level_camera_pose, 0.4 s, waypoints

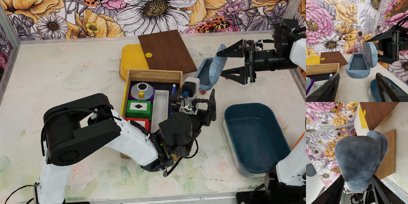R 198 572 584, -94 29 18, 23 93 -28, 61. L 127 602 508, 34 -8 94, 92 -17 -35, 77. Camera 813, 0 79 61, 100 0 0
R549643396406529518523593472061 L532650377534492594592483465077

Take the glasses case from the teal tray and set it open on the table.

R559649406407524528519596478020 L532650377534492594592483465078
